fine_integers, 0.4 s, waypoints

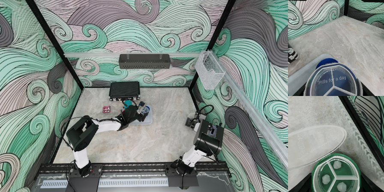R 330 -474 14, 58 -24 -78, -39 -92 0, 74. L 376 -67 127, 67 -60 -44, -68 -73 -3, 73. Camera -122 -56 898, 64 -2 -77, -1 -100 1
32956,-47413,1415,27916,-5654,9872,7369,37623,-6693,12694,22158,-8998,14052,7306

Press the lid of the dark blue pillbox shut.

32956,-47413,1415,27918,-5654,9873,6252,37080,-5930,12353,22250,-8809,13628,6254
